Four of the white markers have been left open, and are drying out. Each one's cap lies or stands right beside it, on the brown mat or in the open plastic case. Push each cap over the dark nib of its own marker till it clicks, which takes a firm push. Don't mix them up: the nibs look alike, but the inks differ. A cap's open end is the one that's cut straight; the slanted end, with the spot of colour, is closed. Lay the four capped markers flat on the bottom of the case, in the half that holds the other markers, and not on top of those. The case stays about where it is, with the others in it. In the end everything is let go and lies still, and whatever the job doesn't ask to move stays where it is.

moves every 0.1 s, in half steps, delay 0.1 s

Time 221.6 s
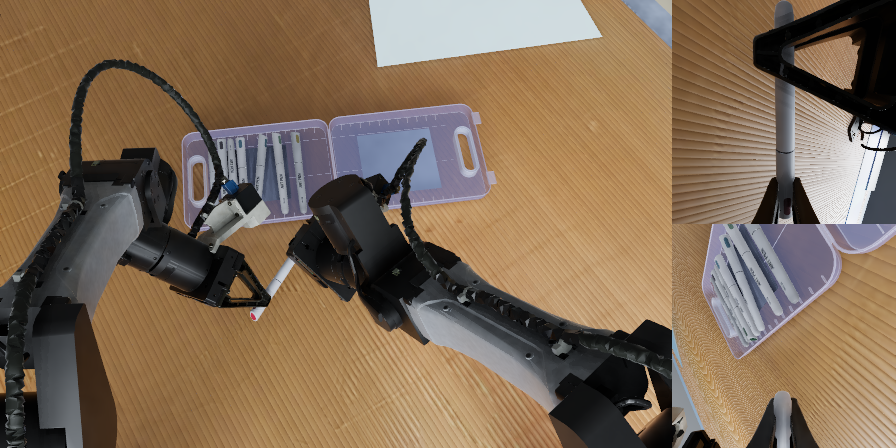C567 R487685320447573543563568462010 L478683302570569481560428465011

R484494501497490508491 L487500509515506507490
R484494501497490508491 L487500509515506507490
R484494501497490508491 L487500509515506507490
R484494501497490508491 L487500509515506507490
R484494501497490508491 L487500509515506507490
R486496499497492508491 L487500507515506507490
R490498495498494506491 L492502505514508505490
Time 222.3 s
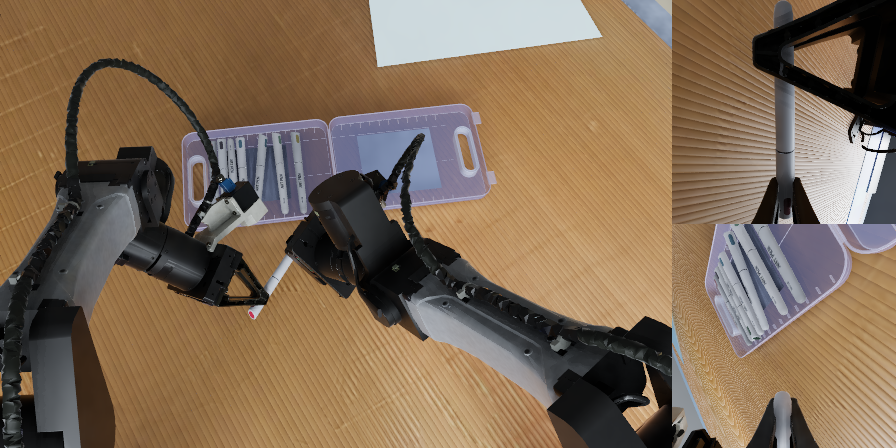C567 R486684320446573542563568463010 L478682302570569482561429465011

R492500495496496506491 L494504504512508505490
R492502495498496504491 L494504504512508505490
R492502495498496504491 L494504504512508505490
R492502495 L494504504512508505490
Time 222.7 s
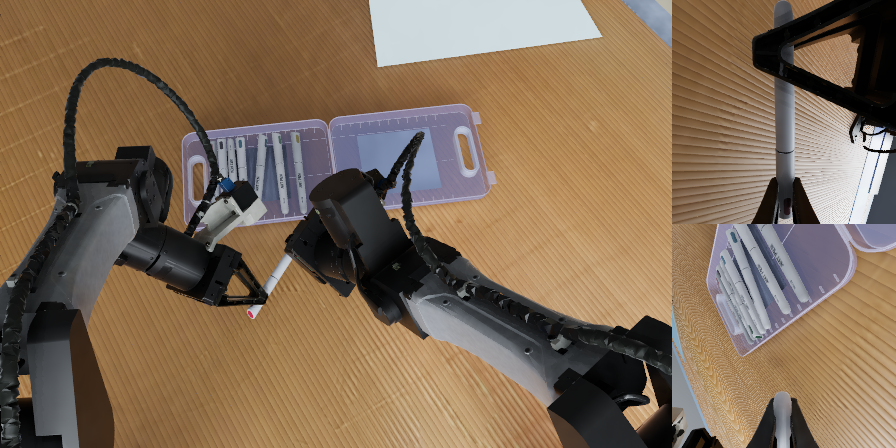C567 R485684321445572541563569463010 L477682302570570483561430464011

R492500495 L494504504510508505490
R492502495 L494504504510508505490
R494502496 L494504504510506503490
R494500496 L494504504510506503490
R494500496 L496504504510506503490
R494500496 L496504504510506503490
R494500496 L496504504510506503490
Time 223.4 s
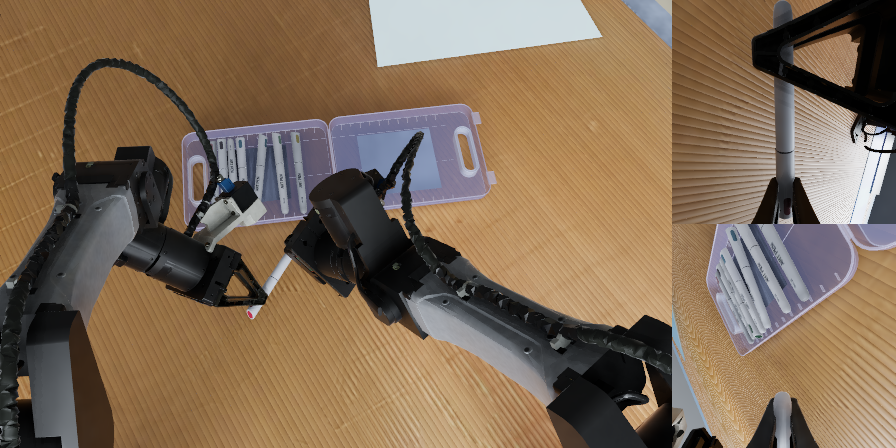C567 R485684320444572541563569464010 L477682302570570483562430464011

R484502479 L505502518510506503490
R473502464 L513502533510506503490
R466504451 L522502546510506503490
R457506436 L534502557508506501490
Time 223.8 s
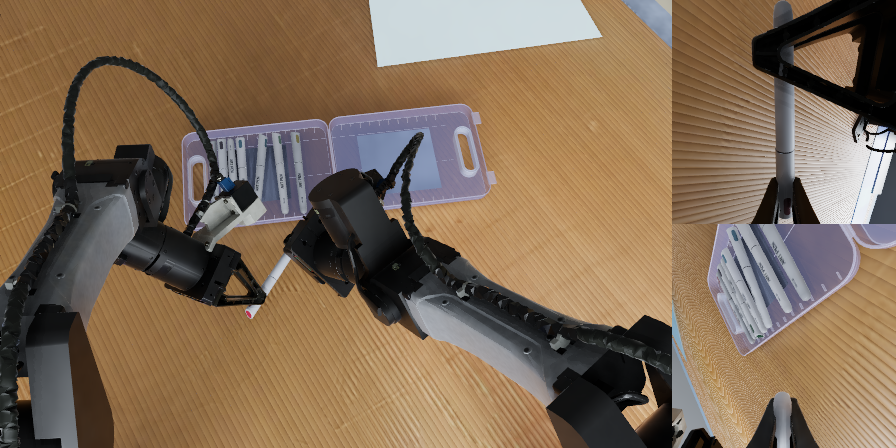C567 R485684321444572542562569463010 L477682303568572483563432462011

R459506433496494502491 L536504551504502496490
R457502432496488502491 L538500547505496490490
R453498434498482504491 L539494545505490486490
R453496436498480504491 L538492547505488486490
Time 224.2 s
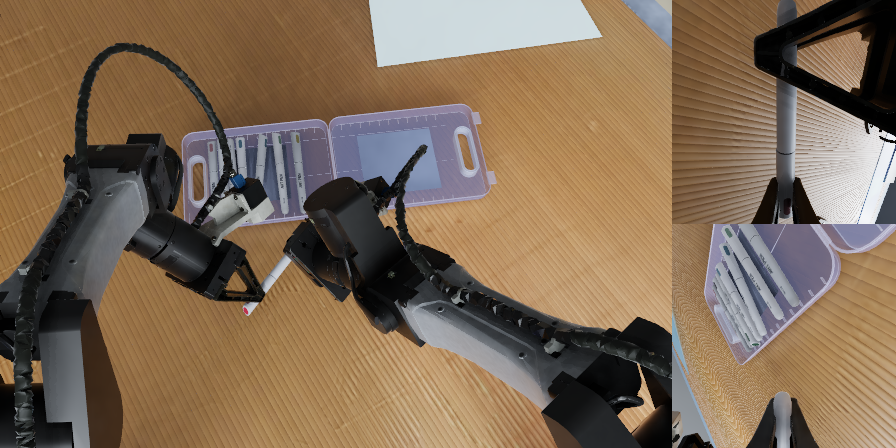C567 R486685321449573546559569458010 L476683303562575478563435457011

R462494449498480504491 L531492537505488484490
R469494459500480504491 L526492528505486484490
R474492468500480504491 L522492522505486484490
R478492474500480504491 L519492516505486484490
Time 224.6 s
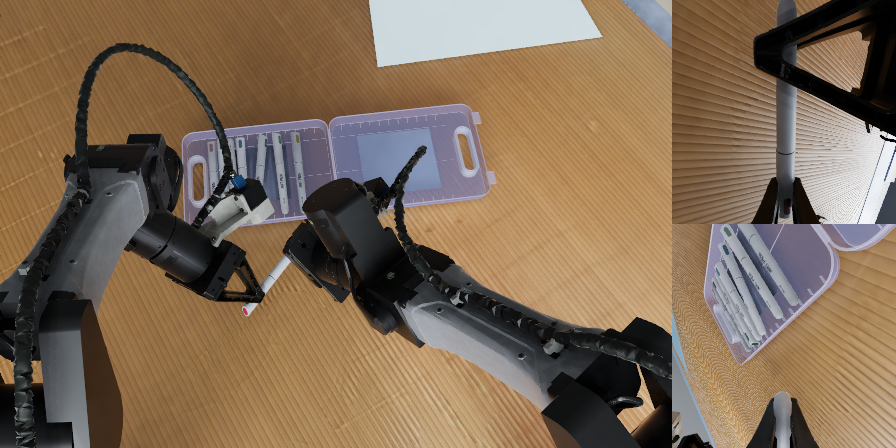C567 R486685321449573546559568458010 L476683303562575478563436457011

R478490476500480506491 L517490517505488486490
R481490482500484506491 L515490517505490488490
R487490489500486504491 L511492515507492489490
R491490493500488504491 L507492511509492491490
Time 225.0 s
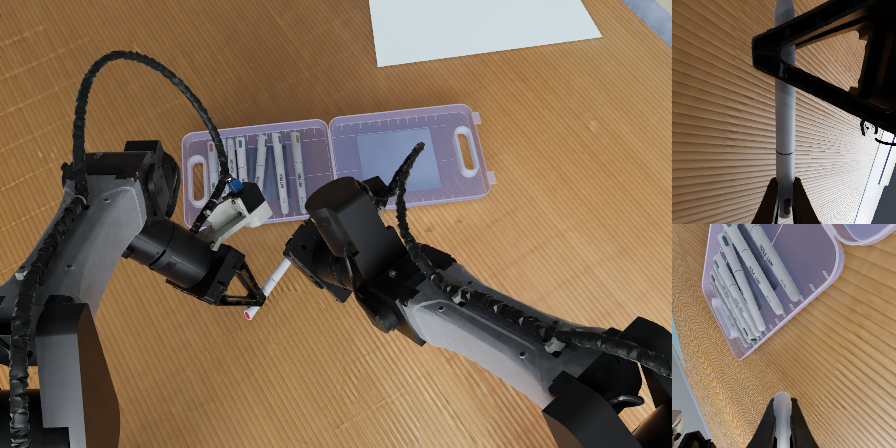C567 R485686320447573543561568460010 L477683302565573479563433460011

R492490497500490504491 L503492508509494491490
R496490504498492504491 L500494506509498493490
R498494504498494504491 L500494506508500495490
L502498506508500497490
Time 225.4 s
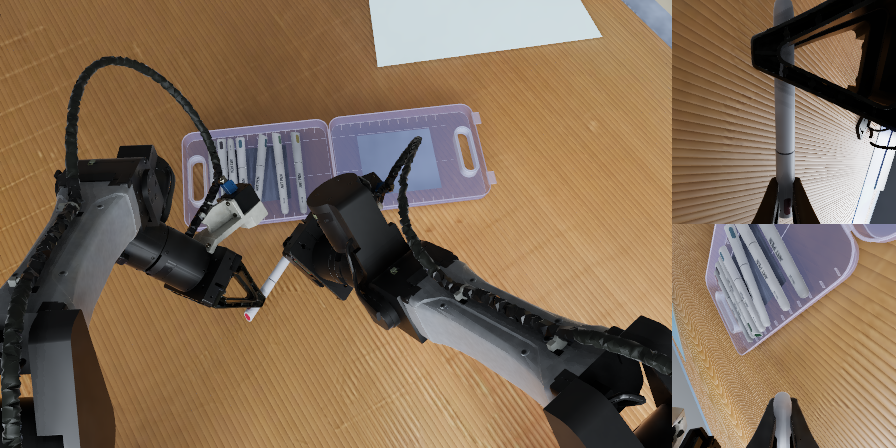C567 R485685320444572541562569464010 L476683302567572482563432462011

L502498506508502497490
L502498506508502499490
L502498506508502499490
L502498506508502499490
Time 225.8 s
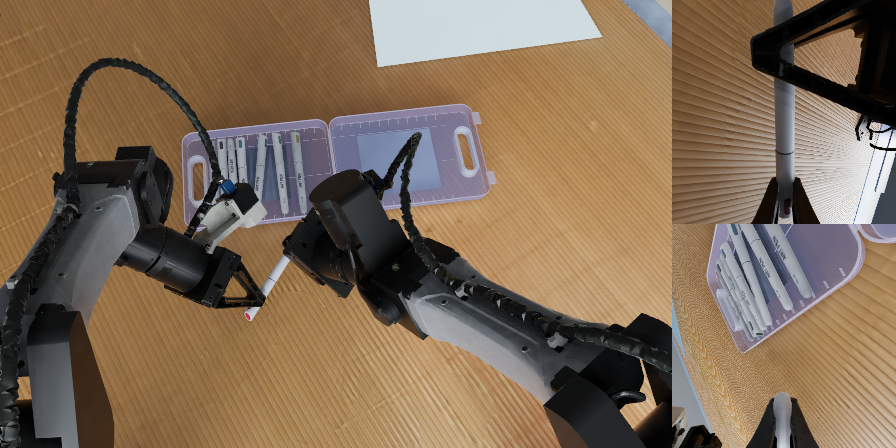C567 R485684320443572540563570465010 L476683302568572483562432462011

L501498508508502499490
L501498508506502498490
L501498508506502498490
L499498508506502498490
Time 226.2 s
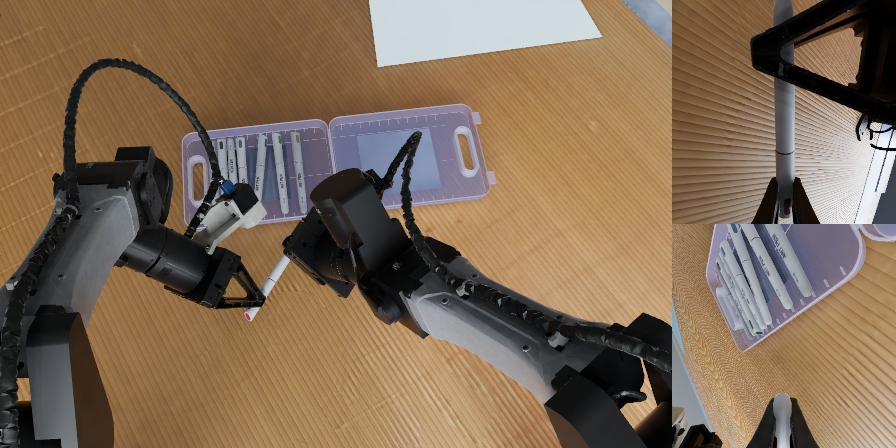C567 R485684320442572539563570465010 L476683302568572483562432462011

L501498508506502498490
L501498508506502498490
L501498508506502498490
L501498508506502498490
R500498500500502500523 L501498508506502498490
R500498500500502500523 L501498508506502498490
R502500502500502498518 L502498506
R514510505505504490500 L502496498
R520518506505504486500 L502494494492494499490
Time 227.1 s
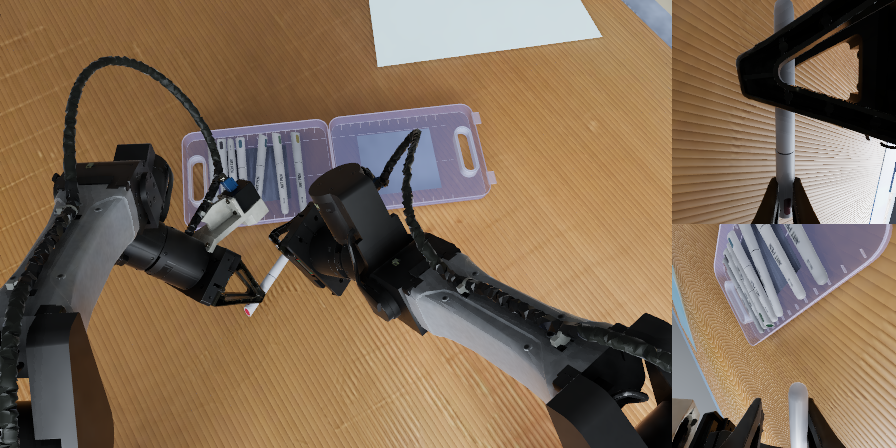C567 R482682320438569537559572463031 L476683303567573485561434455011

R522518506507504487500 L502494494492494499490
R532506499507504487500 L502494494490494499490
R541494491507504487500 L502494494490494499490
R556478478507504487500 L494494506487492509490
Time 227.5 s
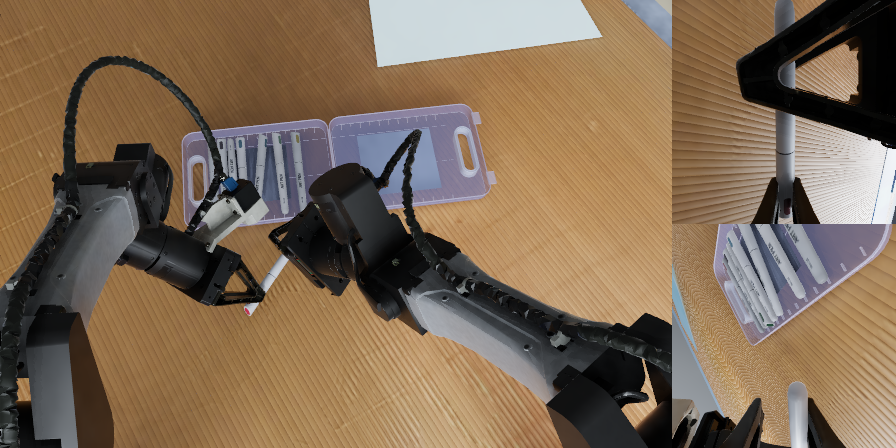C567 R482682319438569536558572462032 L476683303567573485560435454011

R569466469507504487500 L484492519484490519490
R575470460507504485500 L477488540480484530490
R580490452506504480500 L476492548473478540490
R580520448502504476500 L482500549468472544490
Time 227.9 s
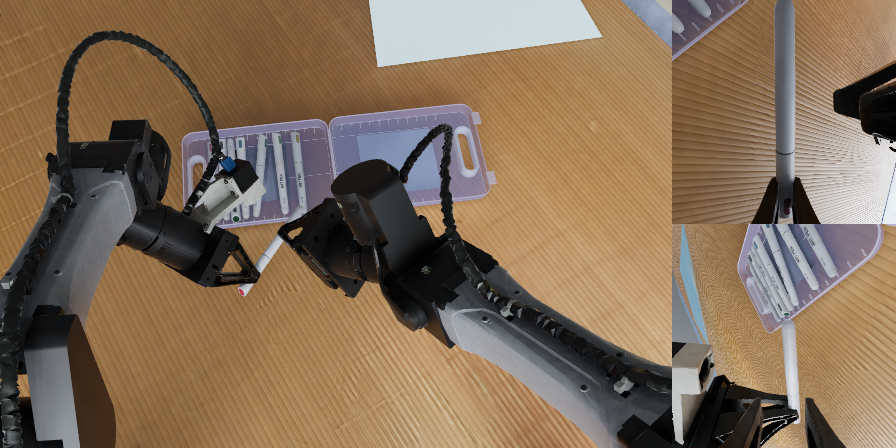C567 R486671316435565539555576464032 L474680310561578489566442452011

R576532452500502476500 L486502545468468546490
R567534463502502476500 L493500544470464546490
R559532471502502478500 L496500544474462544490
R552532478504502478500 L502502544479458542490
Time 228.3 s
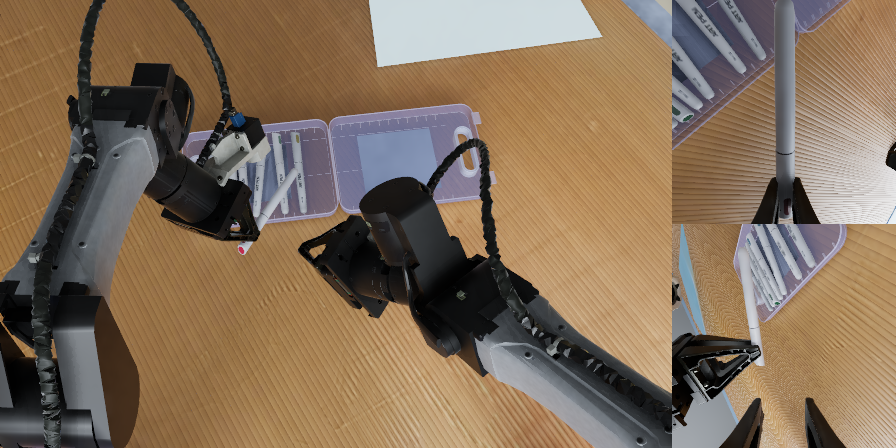C567 R492669310435566538555575463032 L474677321548587491578453458011

R550532482504504478500 L506504545481456543490
R545534484504504478500 L510508545485454541490
R545534486504504478500 L514510547489452539490
R543534489504504478500 L519516544493450538490
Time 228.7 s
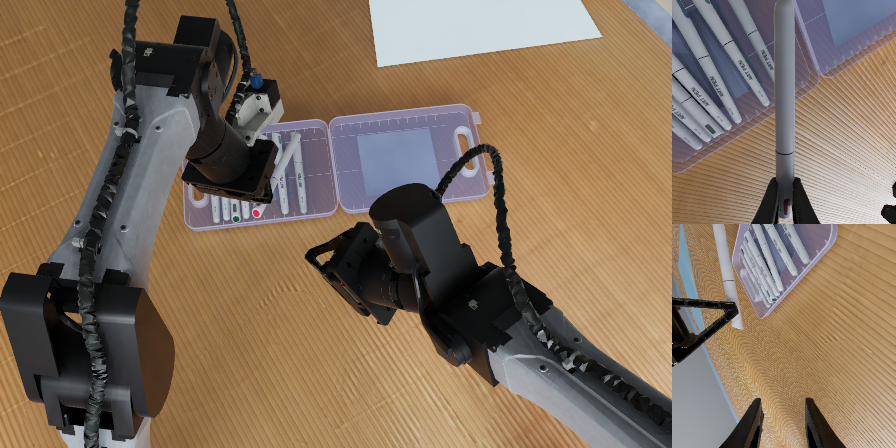C567 R494668308435566538555575463032 L479674333530595498591471469011

R541536491504504478500 L523518544497448536490
R539536493504504478500 L529526540501446534490
R539536495506504478500 L531532539505444533490
R537536495506504478500 L534542531510444529490
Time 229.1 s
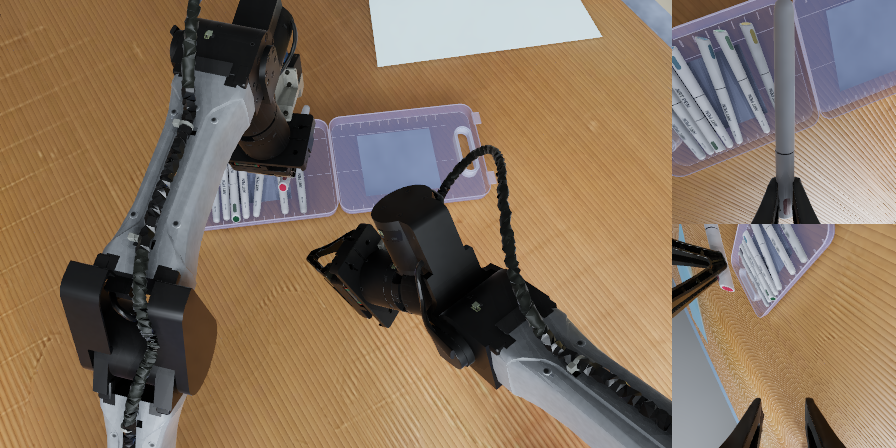C567 R495668307436567537555574463032 L486673341516598507597485483011

R537536495506504478500 L530544528512446525490
R537534495506504478500 L520542528513452519490
R537534495506504478500 L512544525511456515490
R537534495506504478500 L504548520509458513490
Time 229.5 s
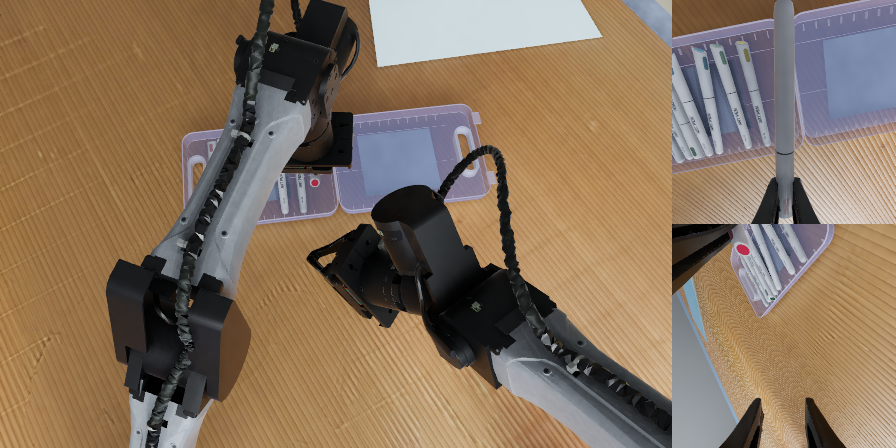C567 R495668307436567537555574462032 L494675344505599516600495496011

R537534495506504478500 L503550516507462513490
R537534495506504478500 L499540512505470508490
R534530497506504480500 L497536512504476506490
R526520504505504484500 L491538507502478506490
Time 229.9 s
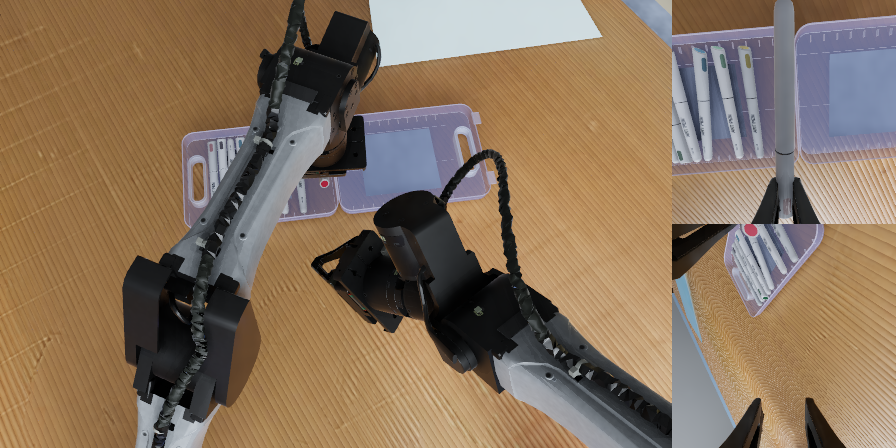C567 R496670306437568537557573463032 L496679345500598520600499505011

R517512507505504490500 L487534507502480506490
R513506509505504492500 L488534505500482504490
R511506509504504494500 L490528505502484504490
R511506509502506494500 L492524505502484504490
